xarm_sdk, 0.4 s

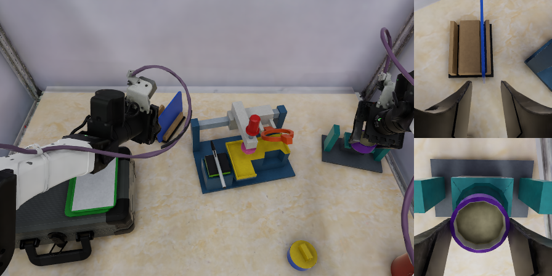R 472 -442 102, 55 -13 -83, -24 -97 -1, 62. L 509 135 121, 80 -40 -45, -45 -89 0, 34. Camera 8 5 719, 61 -2 -79, -1 -100 2
right.set_servo_cartesian([472.0, -441.5, 101.8, -179.3, -34.2, -14.2])
right.set_gripper_position(606)
left.set_servo_cartesian([508.8, 135.3, 121.5, 179.4, -63.0, -26.2])
left.set_gripper_position(337)

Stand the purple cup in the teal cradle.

right.set_servo_cartesian([477.2, -445.2, 112.1, -179.6, -36.2, -14.7])
right.set_gripper_position(199)
left.set_servo_cartesian([508.7, 135.3, 121.4, 179.3, -62.9, -26.1])
